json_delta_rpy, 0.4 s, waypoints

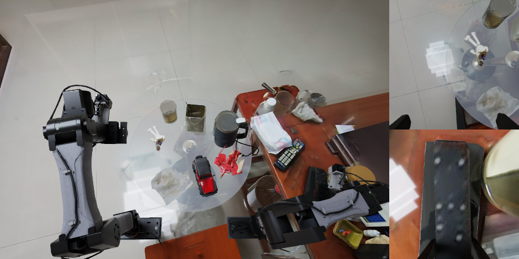R 109 -479 126, 33 -16 -93, -35 -93 3, 35. L 276 283 299, 44 -1 -90, 0 -100 1, 92. Camera -41 16 898, 48 -2 -87, -1 -100 2

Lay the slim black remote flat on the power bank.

{"right": {"position": {"x": 3.4, "y": 5.3, "z": -15.5}, "rotation": {"roll": 2.4, "pitch": -1.7, "yaw": 1.4}, "grip": 0.26}, "left": {"position": {"x": -0.2, "y": -0.1, "z": 0.1}}}
